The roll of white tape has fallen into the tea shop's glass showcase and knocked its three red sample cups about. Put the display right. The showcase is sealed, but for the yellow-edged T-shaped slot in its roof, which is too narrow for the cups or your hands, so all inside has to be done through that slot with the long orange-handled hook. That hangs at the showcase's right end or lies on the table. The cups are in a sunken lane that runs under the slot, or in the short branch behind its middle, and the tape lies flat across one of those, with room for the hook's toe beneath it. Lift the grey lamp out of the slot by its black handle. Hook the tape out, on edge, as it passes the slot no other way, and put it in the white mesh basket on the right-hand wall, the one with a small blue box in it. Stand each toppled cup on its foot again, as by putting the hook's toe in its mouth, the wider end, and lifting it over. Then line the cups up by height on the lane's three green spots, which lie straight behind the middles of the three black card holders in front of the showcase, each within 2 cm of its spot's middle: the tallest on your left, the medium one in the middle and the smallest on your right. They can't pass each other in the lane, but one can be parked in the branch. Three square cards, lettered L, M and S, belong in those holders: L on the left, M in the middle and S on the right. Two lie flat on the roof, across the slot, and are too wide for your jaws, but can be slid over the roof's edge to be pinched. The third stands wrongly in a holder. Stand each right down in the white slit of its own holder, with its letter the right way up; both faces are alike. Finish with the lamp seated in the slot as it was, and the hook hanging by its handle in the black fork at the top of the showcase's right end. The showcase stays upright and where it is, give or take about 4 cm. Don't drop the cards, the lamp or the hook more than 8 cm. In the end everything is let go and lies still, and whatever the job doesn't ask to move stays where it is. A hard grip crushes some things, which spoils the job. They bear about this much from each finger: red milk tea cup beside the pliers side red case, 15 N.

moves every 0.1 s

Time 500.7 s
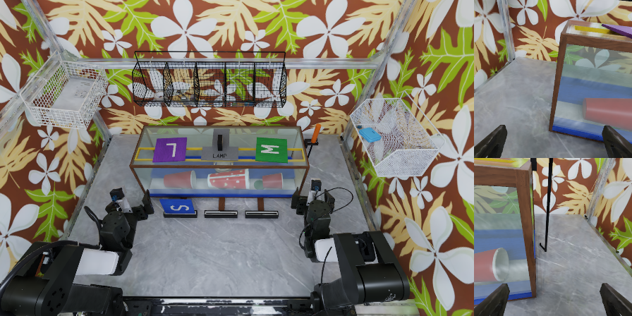C550 R568693370518525595598491484092 L411690367488516598599491513092

R484501499501492501460
R469502498501485502460
R471502498501486502477
R464501498502483502500
R460501498503480503500
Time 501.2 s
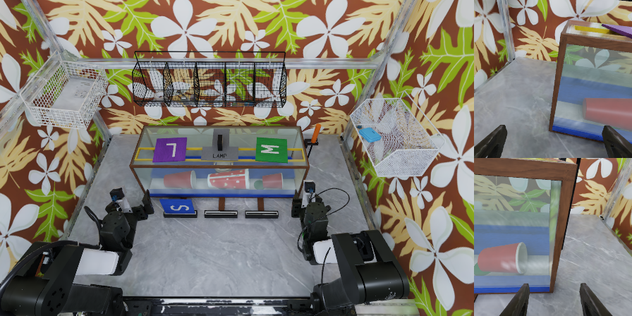C550 R560694370504525597600493497051 L411690367488516598599491513092

R467500498503484502500
R464499497504482502500
R459496497505480503500
R466496498504483502500
R463496497504481503500
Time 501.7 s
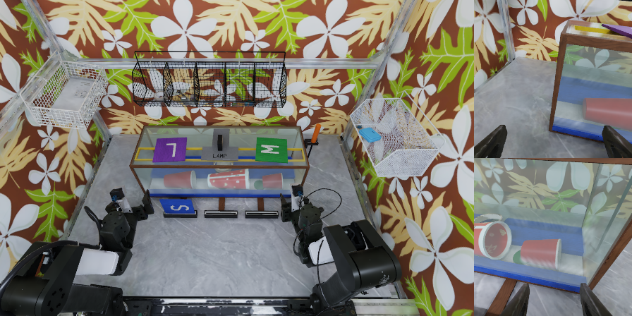C550 R547696369482524595598497519051 L411690367488516598599491513092

R459496497505479503500
R465497497504483502500
R461496497505481503500
R458490498507479504500
R465491500506483503500
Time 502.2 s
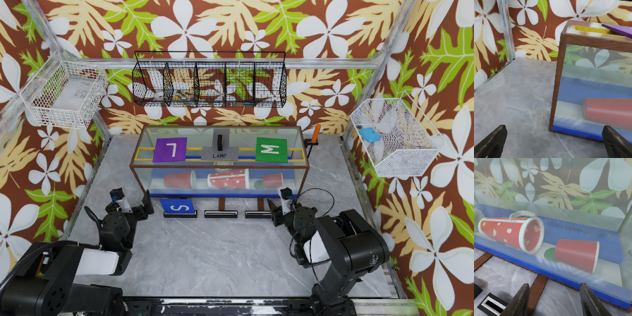C550 R534699367461524589592500540051 L411690367488516598599491513092

R462490500507481503500
R458489499507479504500
R465491500506483503500
R461492498506481504500
R458492497506479504500
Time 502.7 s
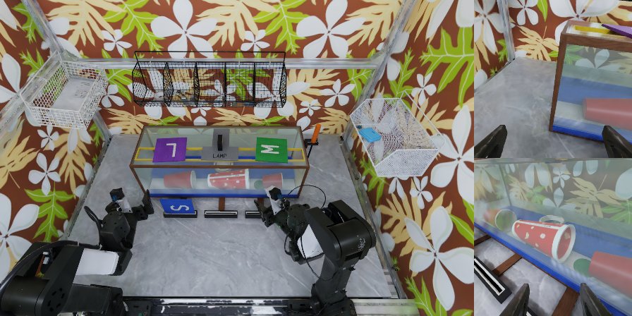C550 R522699366442519579581502559051 L411690367488516598599491513092

R465493498505483503500
R463494496505481503500
R459494495506479504500
R466496496505482503500
R463497494504481503500
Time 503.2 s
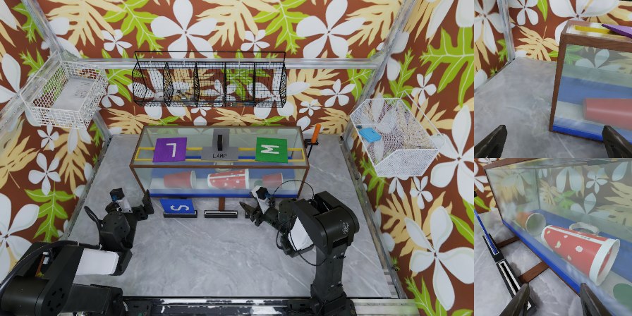C550 R509699366425515565566503575051 L411690367488516598599491513092

R460496493505479503500
R466496495504483503500
R463499493504481503500
R461500491503479503500
R468500494503483503500
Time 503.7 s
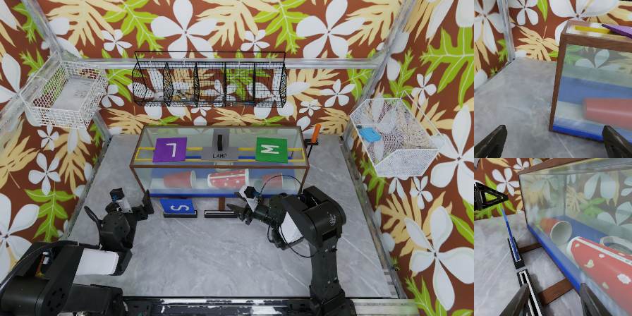C550 R495699365412509547547502588051 L411690367488516598599491513092

R465501492503481503500
R462503491502479502500
R468502493502483502500
R468503492501482502500
R472506491500483501500
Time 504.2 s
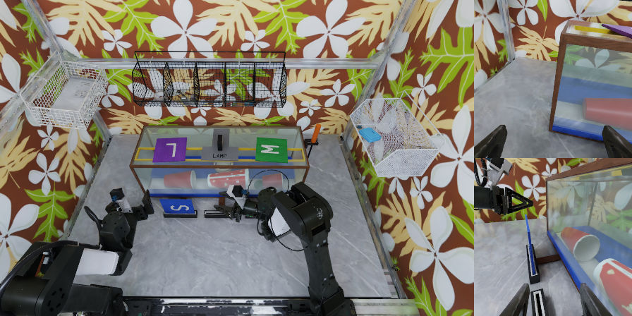C550 R483698364404504528528499596051 L411690367488516598599491513092

R470508492500483501500
R478508492499487500500
R482508492498489499500
R484507494498490499500
R483507496498490500500
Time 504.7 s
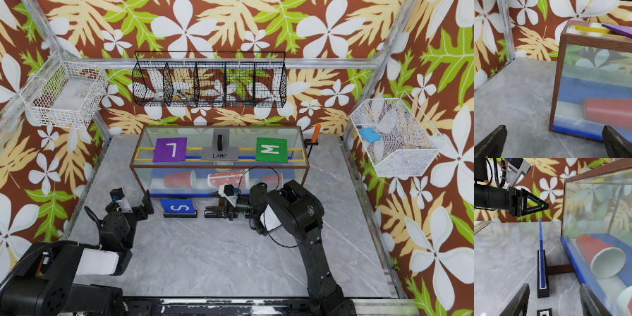C550 R475698363401502514514497599051 L411690367488516598599491513092

R485508495498491500500
R487509495498492499500
R488508495497493499500
R488507496498493499500
R488508497498493499500
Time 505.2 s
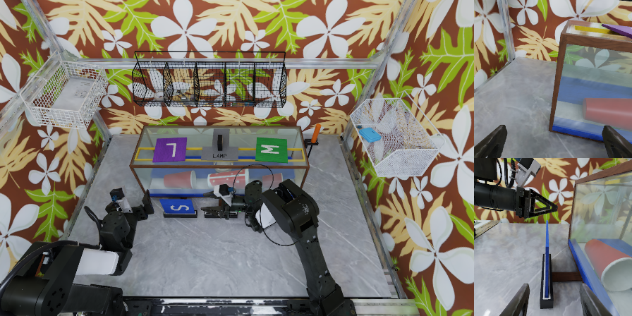C550 R471699362400501506505496600051 L411690367488516598599491513092

R491509497497495499500
R494508497497496499500
R496507497497498499500
R496506498497498499500
R497506499497498499500
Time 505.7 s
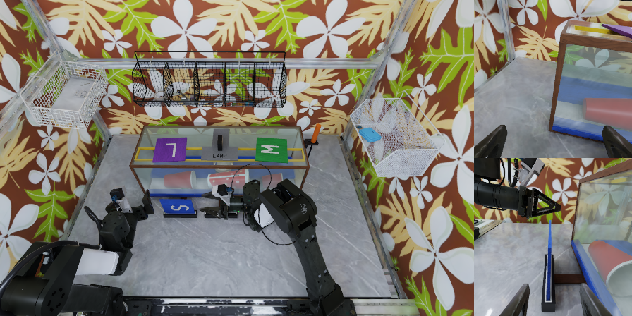C550 R470699362400501503503496600051 L411690367488516598599491513092

R497506499497498499500
R497506499497499499500
R498505499
R499502499
hold
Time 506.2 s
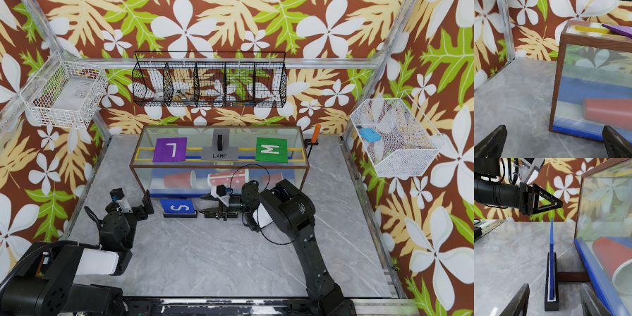C550 R469701361400502501501499600051 L411690367488516598599491513092

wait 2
R492498499
R484498497501500500500
R484498497
R484500499
R487503503
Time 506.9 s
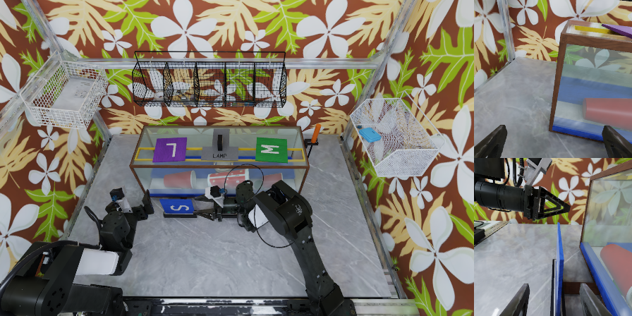C550 R463700359400501498498499600051 L411690367488516598599491513092

R487503505500503499500
R491503504500503499500
R492502504501503499500
R493502505501503500500
R492502505501503500500
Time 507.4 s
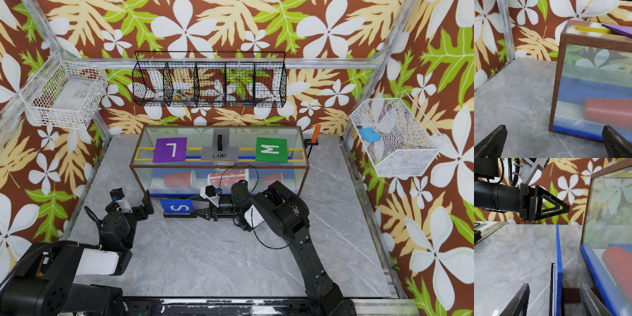C550 R460700360400501499499499600051 L411690367488516598599491513092

R491502504
R491502503
R493501503
R496501503
R499502504
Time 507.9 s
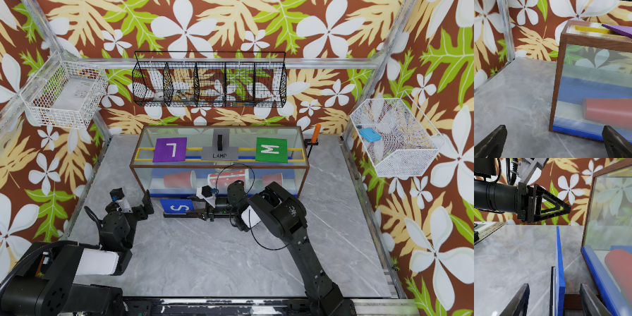C550 R457700359400502499499499600051 L411690367488516598599491513092

R500501504
R500501504
R500501503
R500501502
hold
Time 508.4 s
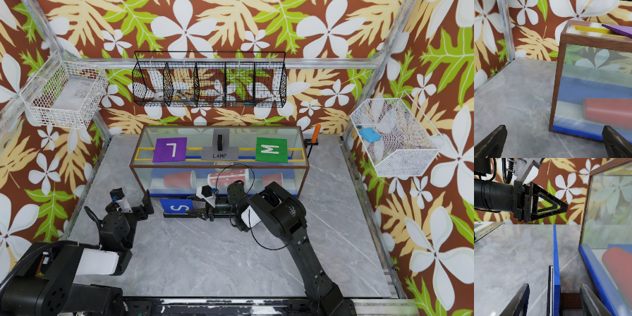C550 R457701360400502501501499600051 L411690367488516598599491513092

hold
hold
hold
R500499500500500500460 L506486502496501500483
R500499500500500500460 L511473503492501500483
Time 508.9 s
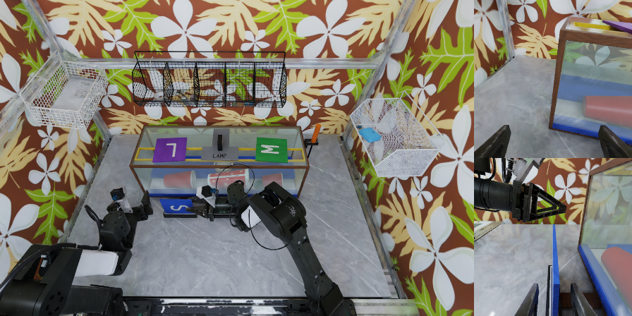C550 R457701360400502501501499600022 L412688367489517598599491512080

R500499499500500500468 L516459505490501500491
R500499500500500500488 L511474504489500500500
L509496504480500502500
L510504506475500502500
L515487510477500502500
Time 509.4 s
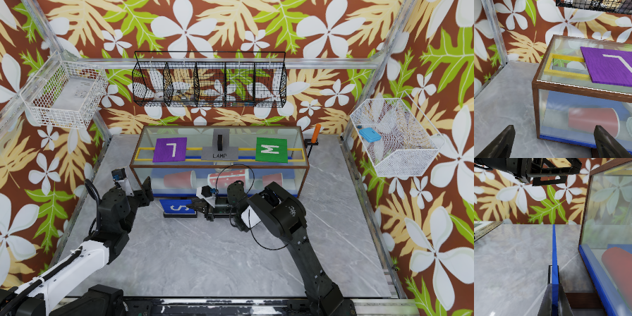C550 R457701360400502501501499600004 L419672371493526596599492510075

L512484507484500501500
L511490509483499501500
L511497512480499502500
L516487520480500502500
L511486514486500501500
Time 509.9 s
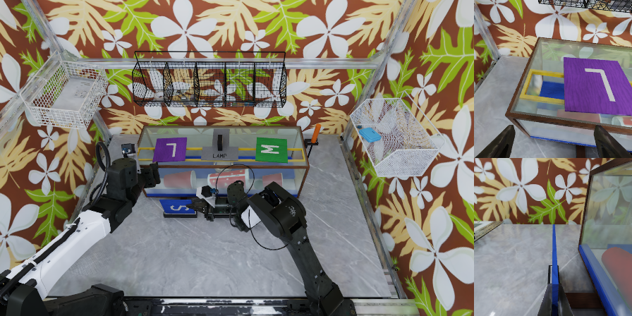C550 R457701360400502501501499600004 L426663380495543590599494509075

L510490515486500501500
L511496518484500501500
L517491528482501501500
L514492519487501500500
R500494500 L514496518487502500500
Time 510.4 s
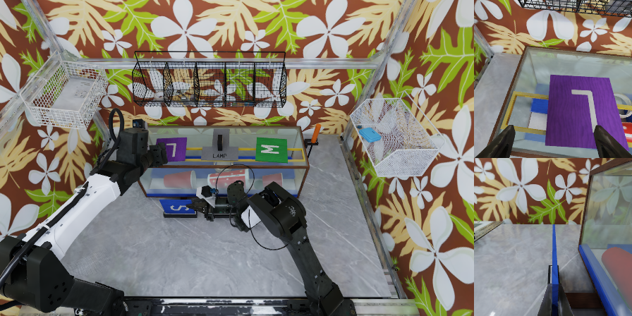C550 R457701360400502501501499600004 L431658391495556583600497509075

R500488500 L514501520485502500500
R500482500 L518498532484502500500
R500482500 L514500522488502500500
R501476499 L512505518488502500500
R501470498 L512507519487502500500
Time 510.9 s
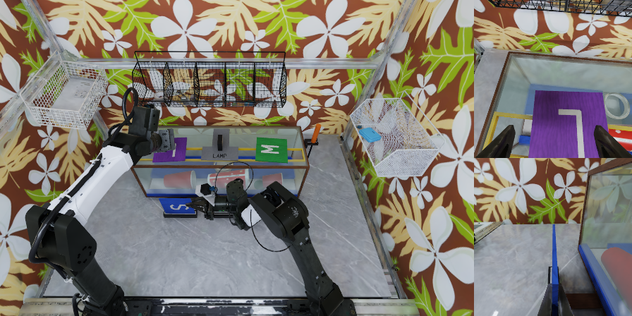C550 R457699361400504501501501600004 L436657402496567574600498507075

R502465498502499502497 L515503532487502500500
R502470498503499502497 L511506522489502500500
R510474494502500495497 L506517517489501500500
R518478491501500487497 L503523515489501500500
R527479488501500480497 L503526522493501500500
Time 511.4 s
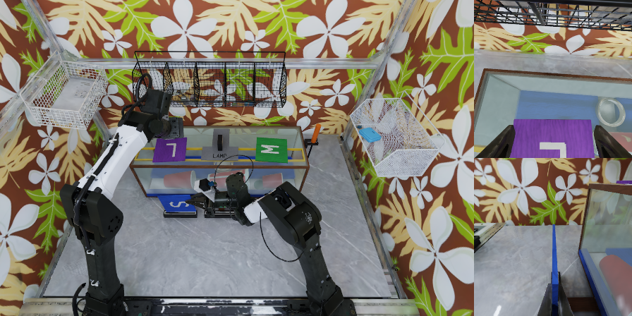C550 R459689359401510501501500600004 L442660415498573568600498505075

R532480488502500477497 L500533522494500500500
R537493489500501473497 L496526511495500501500
R538507487497501470497 L496511507
R538513486496500469497 L497498504
R538508488497500469497 L498494503
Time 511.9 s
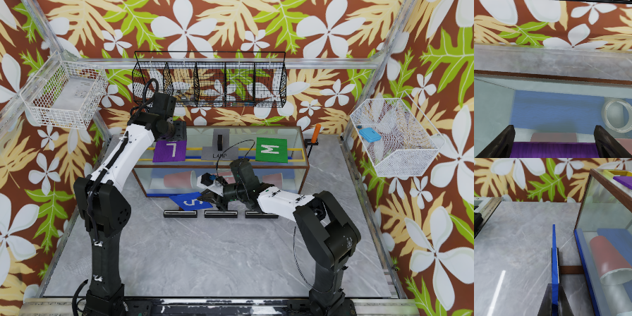C550 R470683357408540505503496600004 L442669418497577563600500505075

R540503489497500470497 L498494503
R541500489498500470497 L498495503
R542500488498500470497 L498496502
R543501488497500470497
R543501489497500471497
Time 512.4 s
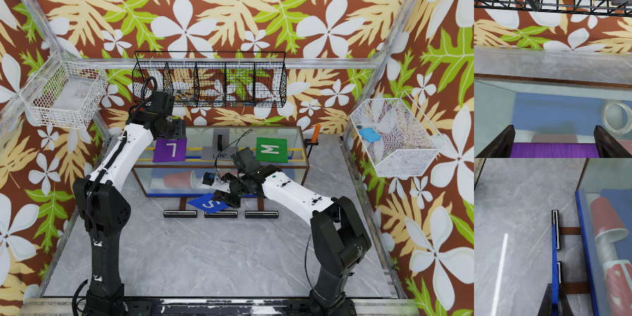C550 R482683356429570506504496600004 L441667419498576564600499505075

R544501491498500471497
R544502493498500471497
R544504494497500471497
R544507496497501471497
R545512497496501470497
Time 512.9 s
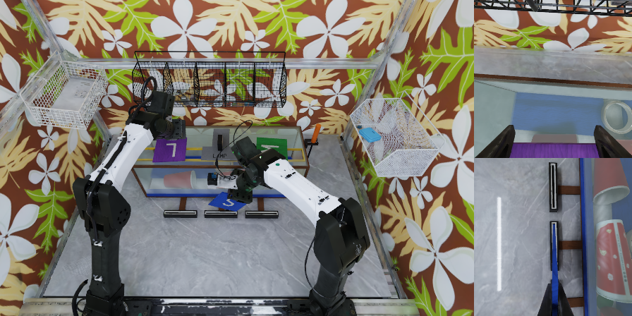C550 R496681356456590508503492600004 L441667419498576564600499505075

R545515498495502469497
R545514500495502469497
R544513501496502470497
R542511501496502472497
R534509499496501478497
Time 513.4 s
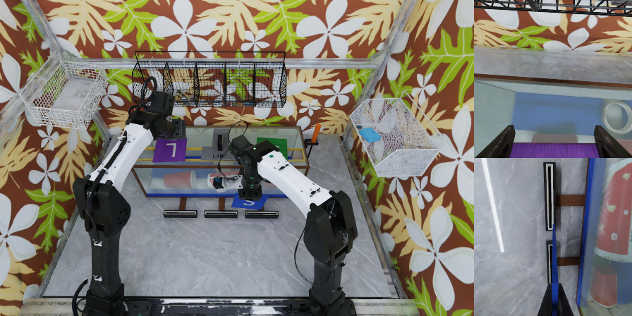C550 R509685359490599508502492600004 L441667419498576564600499505075

R529509500496501481497
R525509500496501484497
R522509500496501485497
R518508500497501487497
R514508498496501491497
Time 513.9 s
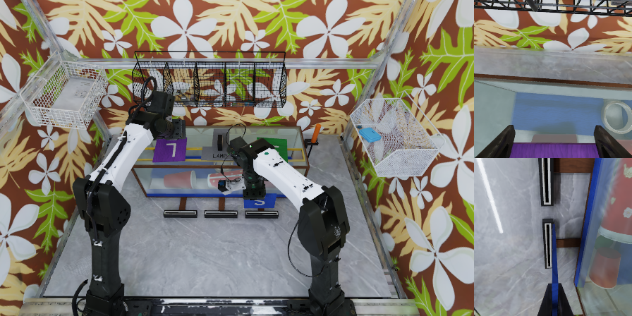C550 R515688361507599507502493600004 L441667419498576564600499505075

R510509497495501494497
R507510496494501496497
R505511496494501496497
R505510496494500497497
R504506496495500498497
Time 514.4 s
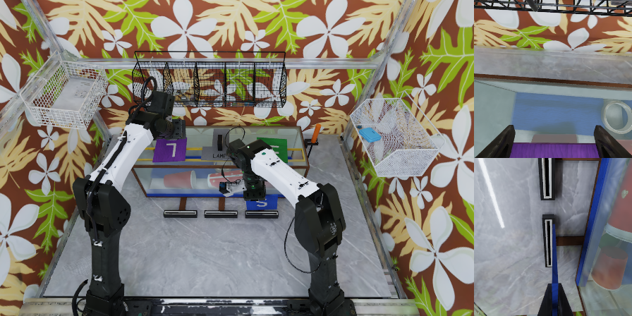C550 R517691361512599504501495600004 L441667419498576564600499505075

R504503496496500498497
R503502496496501499497
R503502496496501499497
R503503495496501499497
R503503495496501499497
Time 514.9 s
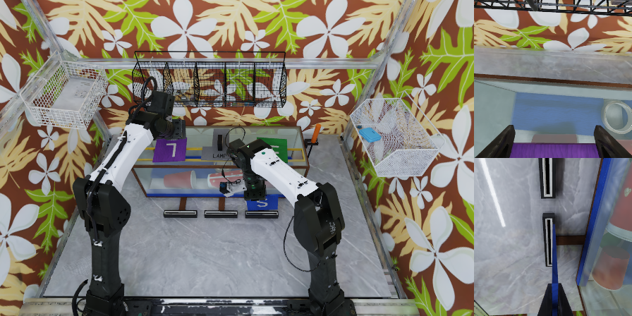C550 R517691361513599503502497600004 L441667419498576564600499505075

R502502496
R501501497
hold
hold
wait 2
R499502500
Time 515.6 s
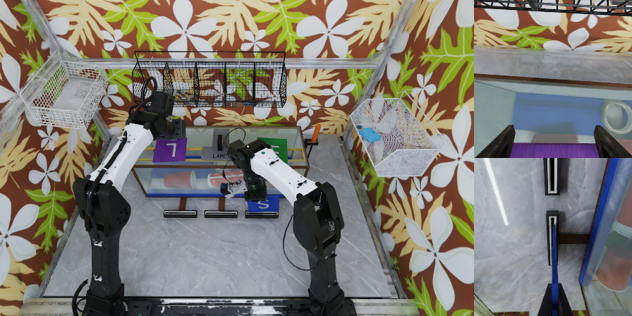C550 R518692360514599501502499600004 L441667419498577564600499505075

R499504500499500500497
R499505500
R500507500498500499497
R500508500
R500508500498500498497
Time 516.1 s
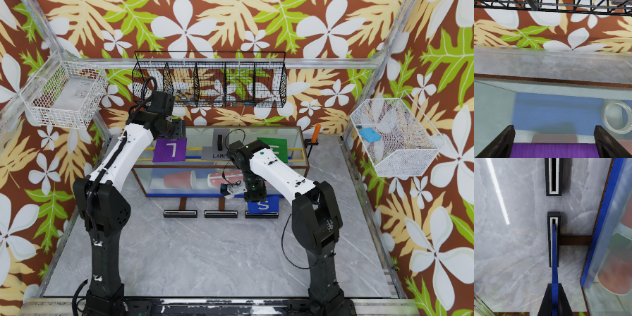C550 R518693360514599499502501600004 L441667419498577564600499505075

R500506500
R499504500
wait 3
R496501500501499500497
R492502500501499501497
R488502501
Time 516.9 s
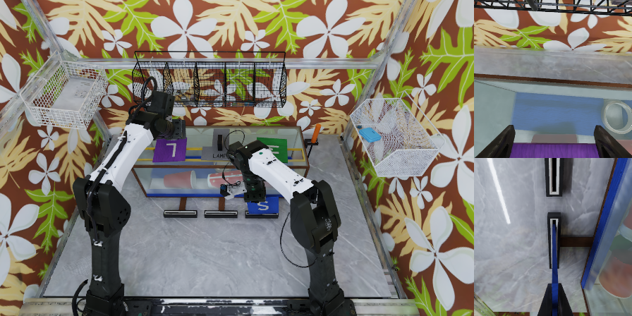C550 R517695360515599498502501600004 L441667419498577564600499505075

R485502501501500502497
R489502501501500504497
R495502500501500506497
R500503500501500509497
R500504500501500512497
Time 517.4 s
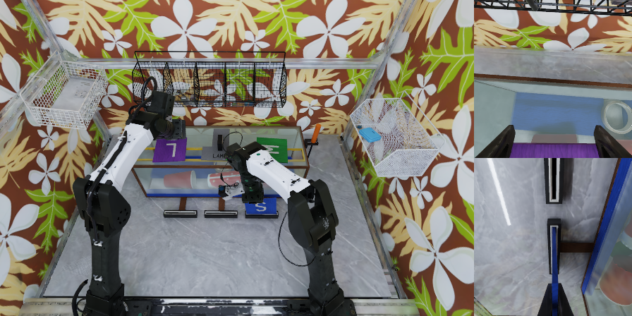C550 R516697360513599498502502600004 L441667419498577564600499505075

R499499500502499511497
R499499499502499509497
R500500499502498508497
R501500499502498507497
R502500499502498506497
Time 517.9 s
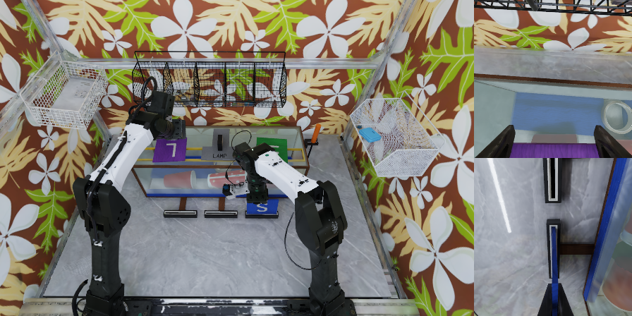C550 R518697360505600498503502600004 L441667419498577564600499505075

R502500499502498504497
R502500499502498503497
R501500499501499503497
hold
hold
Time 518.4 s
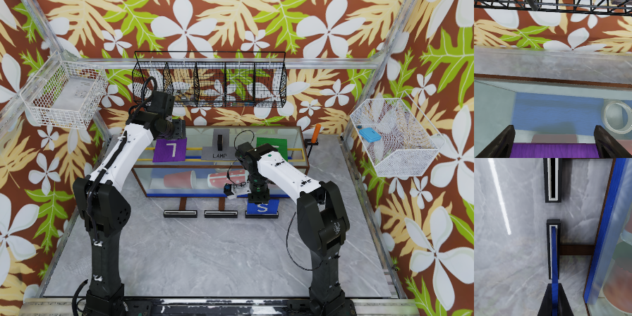C550 R518697360503600498502502600004 L441667419498577564600499505075

hold
hold
hold
hold
hold
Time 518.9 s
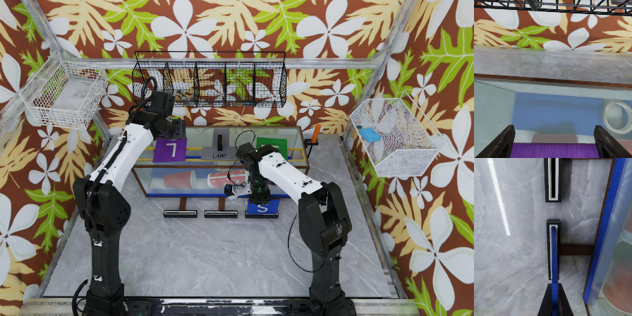C550 R519698360502600499502501600004 L441667419498577564600499505075

hold
hold
R499499500500499500531
R499499500500500500531
R500499500500500500521
hold
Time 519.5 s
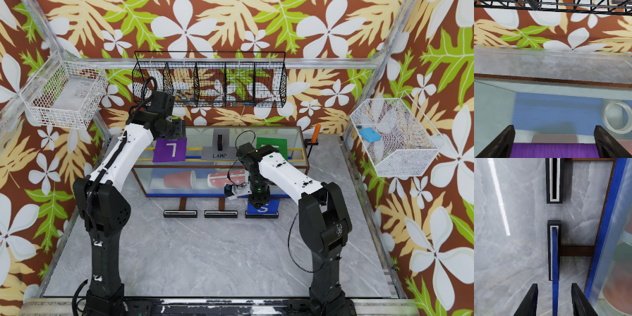C550 R518698360501600499501501600033 L441667419498577564600499505075

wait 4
R500488500
R500476500
R500466500
R500461500
R502473496
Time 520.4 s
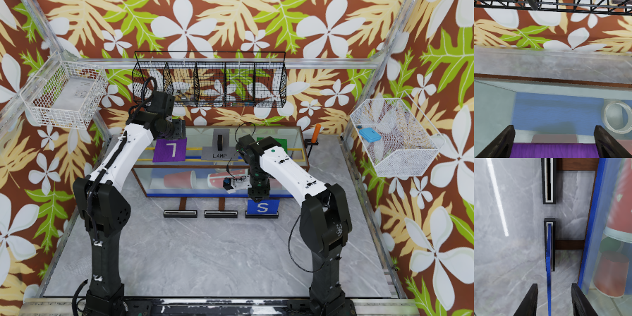C550 R518688361500600501501499600033 L441667419498577564600499505075

R503486494
R503496493498500498500
R502498495
R501498497
R502498498
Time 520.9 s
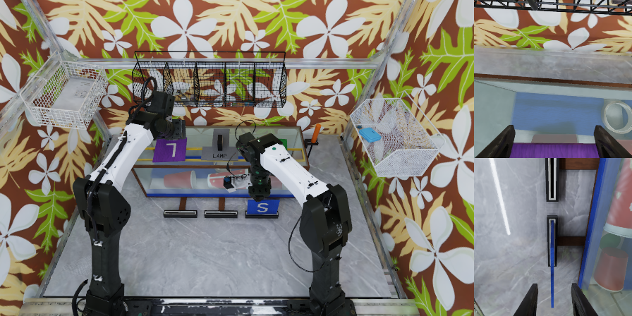C550 R518687360501600500501500600033 L441667419498577564600499505075

R502498498
R502498499
R501498500
hold
hold
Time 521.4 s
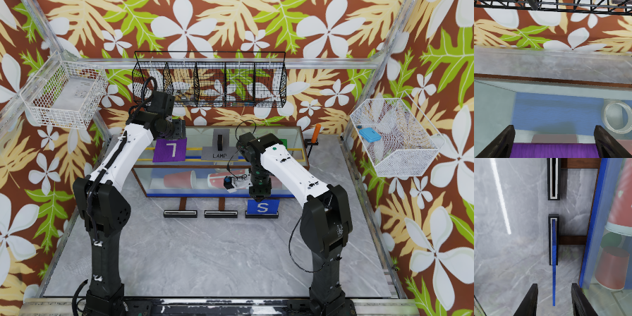C550 R519686360501600499501501600033 L441667419498577564600499505075

hold
hold
L500502500
L499505500
L499507501
L499504502
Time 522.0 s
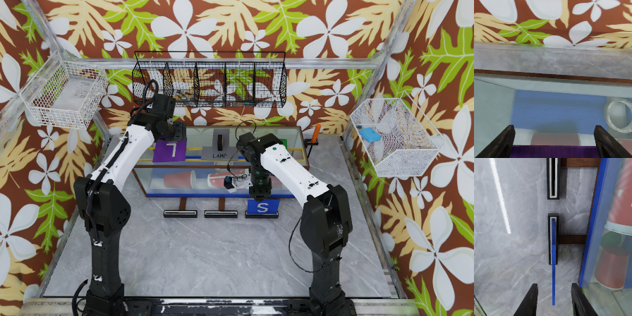C550 R519686360502600500501500600033 L441670419497578563600500505075

L499500502
L498502500
L498503497
L498505496
L498507495
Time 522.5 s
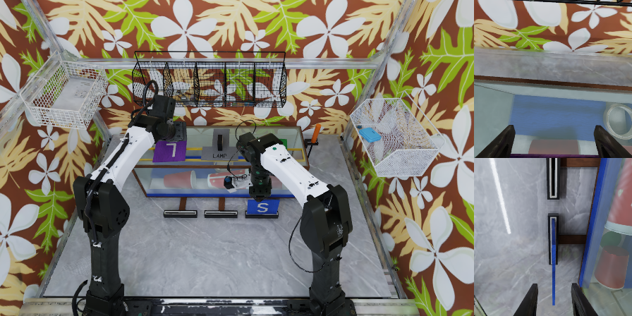C550 R519686360502600500501500600033 L442670420497575566600499505075

L498509495
L499508490497501500500
L499507485497501500500
L499507480496501500500
L500508474495501500500
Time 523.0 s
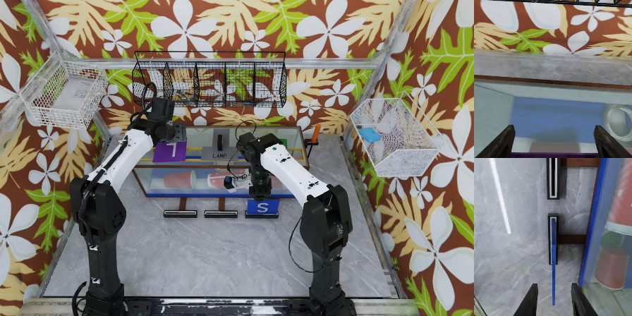C550 R519686360502600500501500600033 L441670419498573569600499504075

L500508471494501500500
L500508470493500500500
L501508470493500500500
L502508469493500500500
L503508467493500500500
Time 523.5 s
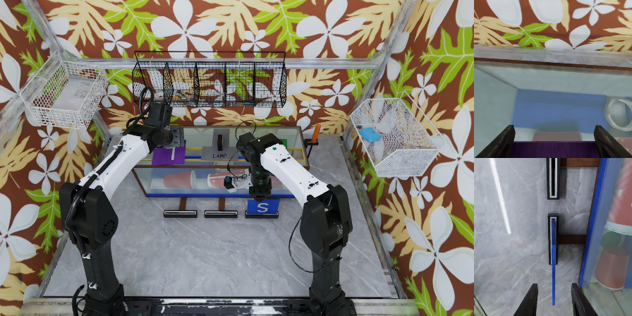C550 R519686360502600500501500600033 L440670413498573569600499505075

L503509467493500500500
L503509467493500500500
L503509467493500500500
L502507473493500500500
L502505478493500500500
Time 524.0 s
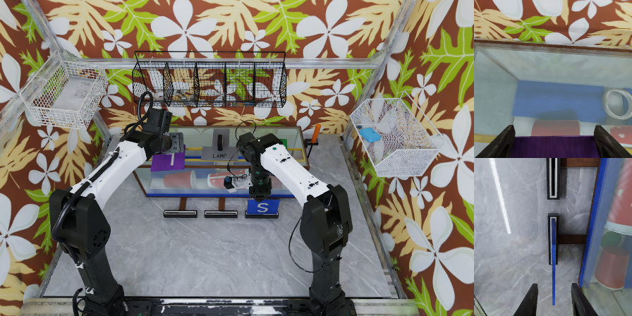C550 R519686360502600500501500600033 L441669407498573569600498505075

L501502483493500500500
L501500483494500501500
L501488484494501500500
L501477486494501501500
L502469480495501500500
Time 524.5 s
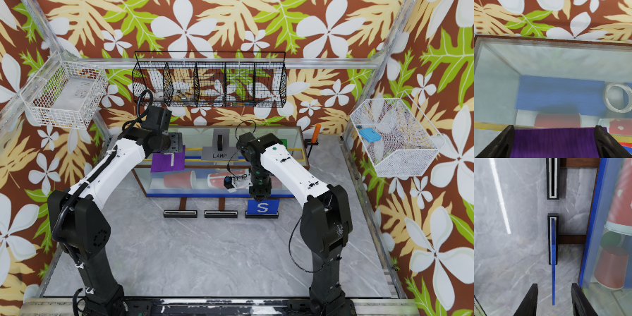C550 R519686360502600500501500600033 L440666404497575566600500505075

L503465478
L502476471501504505500
L500478468506508511500
L497475468513511515500
L495470474518513517500
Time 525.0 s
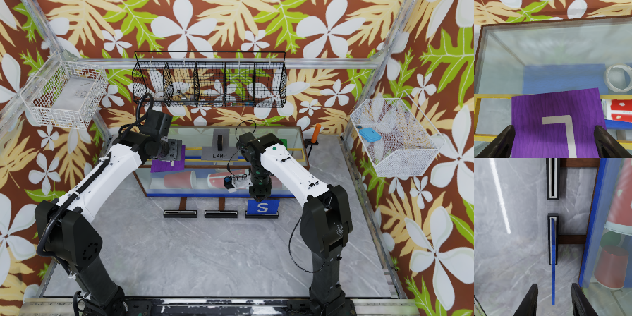C550 R519686360502600500501500600033 L441665393495577564599509497075

L495468483521514518500
L495469488522514519500
L496471490522514519500
L496472490522514519500
L497471490522515519500
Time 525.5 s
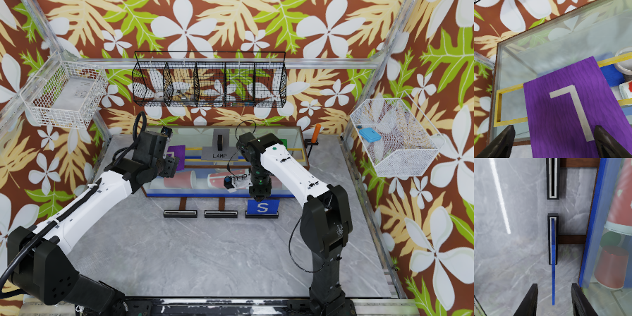C550 R519686360502600500501500600033 L439665385493564576592533481075

L498471491523515518500
L498471491523515518500
L499472492523515518500
L499474492522515519500
L499476491522515519500
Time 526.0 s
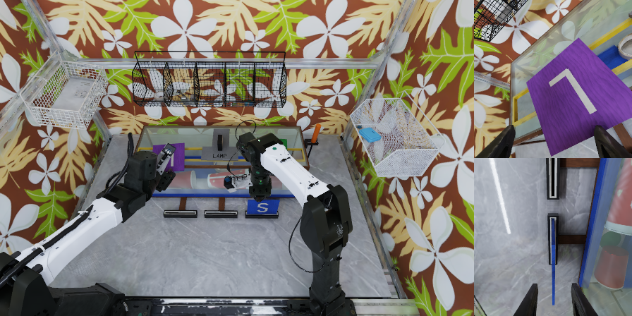C550 R519686360502600500501500600033 L437665379496548588577557472075

L500478491522515519500
L501478492522515518500
L502476493522516518500
L503474494523517517500
L502475494523517517500
